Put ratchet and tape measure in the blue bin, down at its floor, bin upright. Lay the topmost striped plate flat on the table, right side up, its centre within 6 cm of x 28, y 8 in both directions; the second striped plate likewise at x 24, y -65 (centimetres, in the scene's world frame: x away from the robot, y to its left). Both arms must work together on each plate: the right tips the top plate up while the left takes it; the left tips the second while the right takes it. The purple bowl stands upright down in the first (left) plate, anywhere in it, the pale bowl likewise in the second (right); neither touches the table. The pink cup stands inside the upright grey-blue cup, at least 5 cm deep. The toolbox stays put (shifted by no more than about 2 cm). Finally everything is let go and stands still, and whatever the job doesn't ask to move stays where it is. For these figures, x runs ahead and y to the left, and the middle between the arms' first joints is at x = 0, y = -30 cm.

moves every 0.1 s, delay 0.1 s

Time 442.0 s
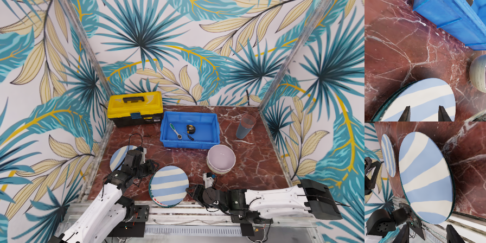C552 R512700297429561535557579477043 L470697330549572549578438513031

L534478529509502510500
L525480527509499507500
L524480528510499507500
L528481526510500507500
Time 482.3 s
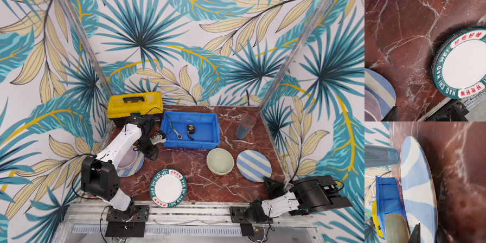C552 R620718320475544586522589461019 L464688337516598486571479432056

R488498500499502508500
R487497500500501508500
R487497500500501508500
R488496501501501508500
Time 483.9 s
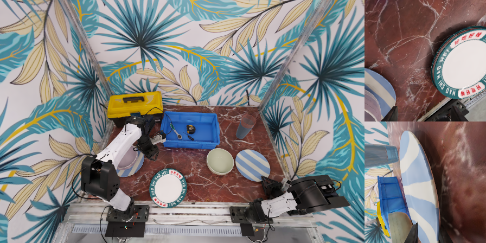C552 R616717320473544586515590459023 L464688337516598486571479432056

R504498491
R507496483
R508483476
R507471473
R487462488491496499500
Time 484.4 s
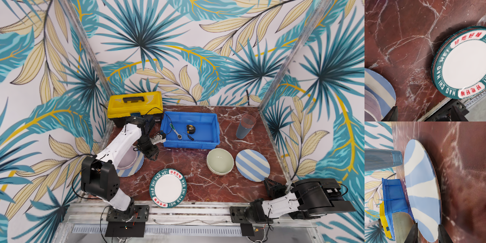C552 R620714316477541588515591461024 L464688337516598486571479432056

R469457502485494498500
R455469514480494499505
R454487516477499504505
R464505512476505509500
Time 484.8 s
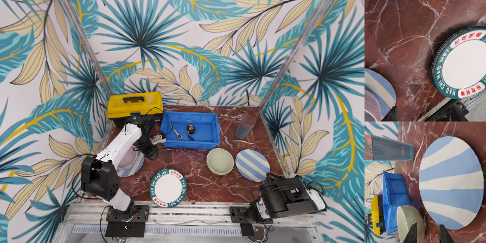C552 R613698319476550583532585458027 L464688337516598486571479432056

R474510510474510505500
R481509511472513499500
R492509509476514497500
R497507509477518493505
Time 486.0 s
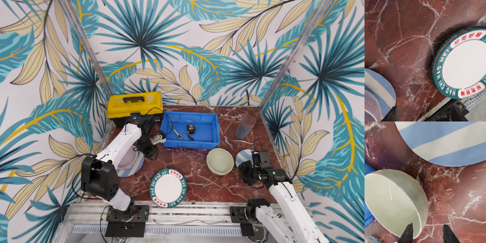C552 R576698322480591536543541420036 L464688337516598486571479432056

R499487514497516483500
R502489511498516483500
R496486510499511484500
R500487513502511487500
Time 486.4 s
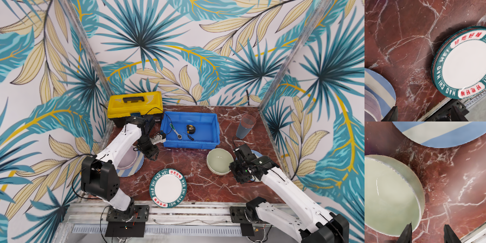C552 R569698320492597522545523414037 L464688337516598486571479432056

R503490513503511488500
R503490512504509489500
R502490513504507489500
R502490514505507490500
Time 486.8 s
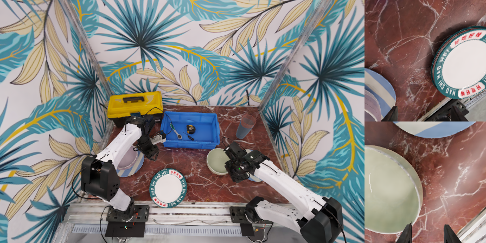C552 R566697319498599515544514411037 L464688337516598486571479432056

R503490515505506490500
R502491514505506490505
R502491514505505491505
R503492514506505491500
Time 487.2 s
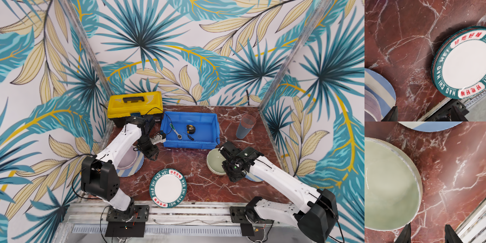C552 R563696318502599511543509410040 L464688337516598486571479432056

R506493516507505492500
R508493517508504493500
R509493518509504493500
R508493518509504494500
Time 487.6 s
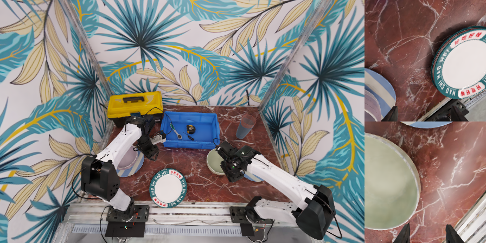C552 R562696317504600508543506410041 L464688337516598486571479432056

R508493518509504494500
R508494517509503494500
R507497513507502494500
R506498510505501496500
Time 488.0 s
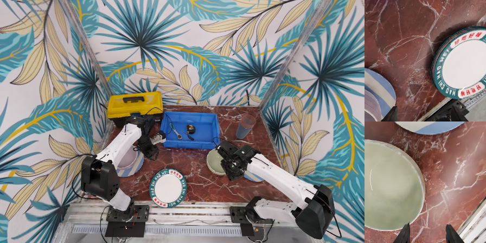C552 R563694319507599512541508409041 L464688337516598486571479432056

R504499508504501497500
R501499505503500499500
R500499503
hold
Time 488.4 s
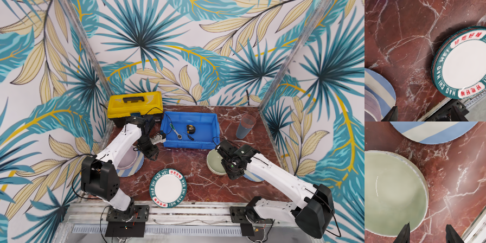C552 R564694321510598516541510409041 L464688337516598486571479432056

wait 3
R500508500
R500517502
R502526502
R504531501
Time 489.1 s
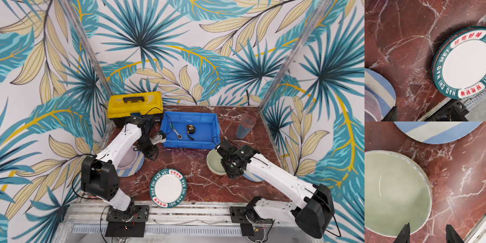C552 R564695322510598517540512409041 L464688337516598486571479432056

R504529501
R501521502
R501518501
R502517500
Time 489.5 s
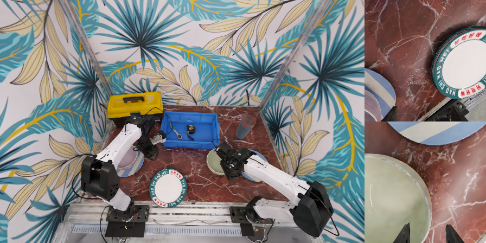C552 R565702323510598517540512409041 L464688337516598486571479432056

R504518498
R504518497497499500500
R503516497497499500500
R503516497497499500500
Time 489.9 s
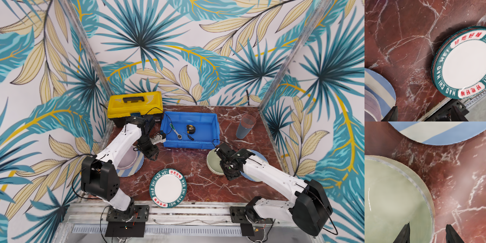C552 R565705324510598518540513409041 L464688337516598486571479432056

R502516496497499500500
R502515495497499500500
R502512495497499500500
R502510495497499500500
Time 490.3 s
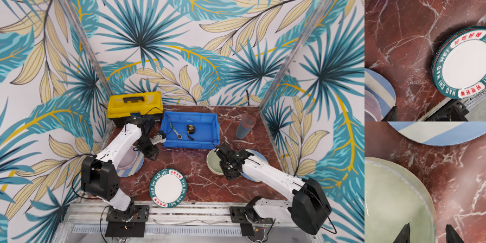C552 R565707325509598518540513409041 L464688337516598486571479432056

R503509494496500500500
R503509493496500499500
R503509492496500499500
R502507493496499500500
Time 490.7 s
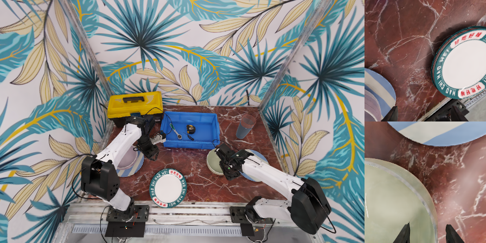C552 R565708325510598518540513409041 L464688337516598486571479432056

R501504495
R500502498
R500501499499500500460
R500500499500500500460
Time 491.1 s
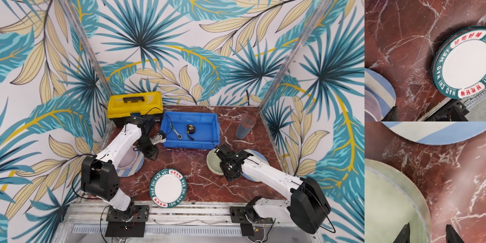C552 R565709324509598515541510409030 L464688337516598486571479432056

R500500500500500500481
R499498502502500500495
R499498502502501500495
R499498502502501500495
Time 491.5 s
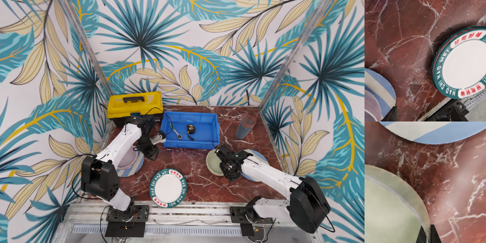C552 R566710323510599514541509409005 L464688337516598486571479432056

R500498503
R500498503
R500498503
R500498503
R500498503
R500498503
R500498503
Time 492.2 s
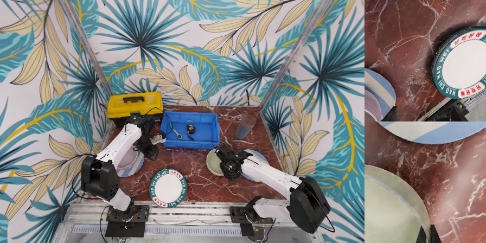C552 R566710323510599514540509409005 L464688337516598486571479432056

R500498502
R500498502
R499498502
R499498502
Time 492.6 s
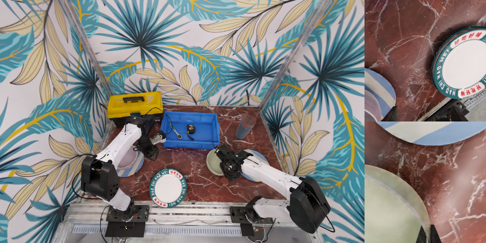C552 R566710323510598514540509409005 L464688337516598486571479432056

R499498502
R499490501
R500481501
R511473496505499497495
R522468493509499495495
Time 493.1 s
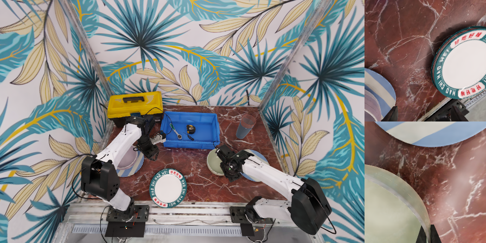C552 R567708323510598515540510409005 L464688337516598486571479432056

R536476493507500494495
R545486495503501493495
R550499496498501492495
R551503497494499492495
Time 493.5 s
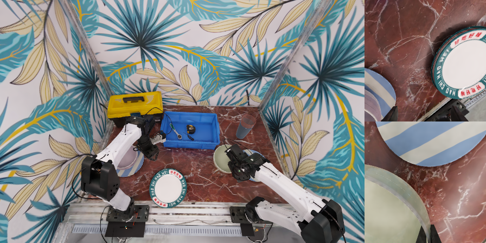C552 R576699322512596525537519409005 L464688337516598486571479432056

R547500500492497496495
R543496504492496499495
R524497504494494501495
R520493506495492504495
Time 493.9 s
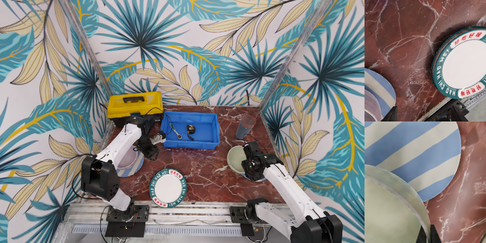C552 R594700321520596517530510405005 L464688337516598486571479432056

R521489509497492506495
R532486511498495507495
R535487510499494507495
R533490510499492508495
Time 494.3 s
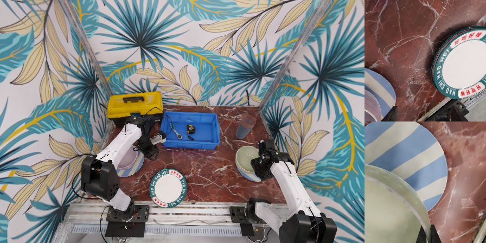C552 R605698321519597512528507404005 L464688337516598486571479432056

R527492509500491508495
R516503511502490507495
R506512512503490507495
R501518513504492507495
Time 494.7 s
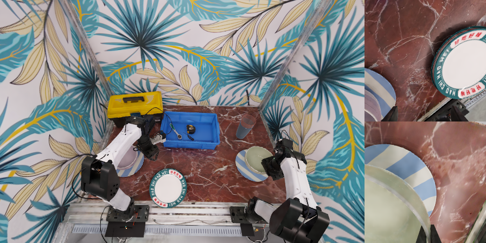C552 R616697320516598509529504404005 L464688337516598486571479432056

R499519512504494506495
R497518511504496506495
R496515512505496505495
R496514512505497505495
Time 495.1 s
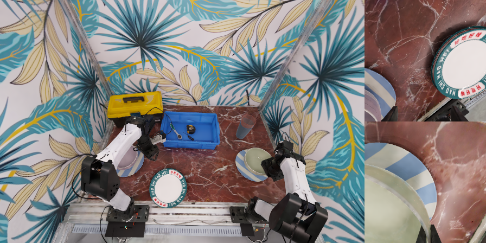C552 R617701321515599509532504405005 L464688337516598486571479432056

R496514511504497505495
R496513510504498505495
R495512510504498505495
R495512510504498505495
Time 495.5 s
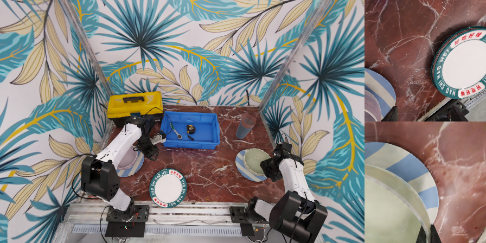C552 R617705321515598510533504406005 L464688337516598486571479432056

R495511510504498506495
R495508509504498506495
R495506509504498506495
R494505509504498505495
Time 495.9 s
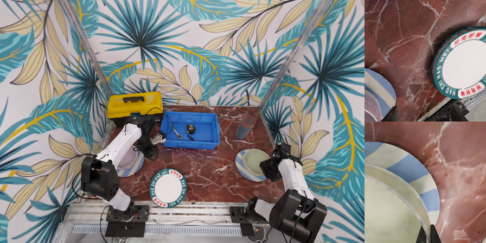C552 R617706321515598510533505406005 L464688337516598486571479432056

R494504508503498505495
R493505508503498505495
R494504507503498505495
R495502505502499504528
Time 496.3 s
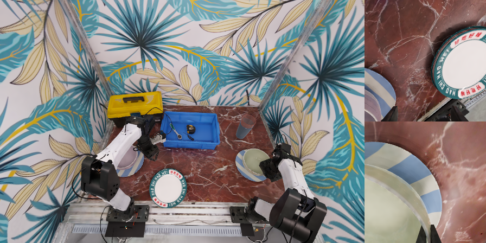C552 R617707322513598511534506406005 L464688337516598486571479432056

R497501503501499503528
R499500500500500501520
R499501496
R500501494497500500500
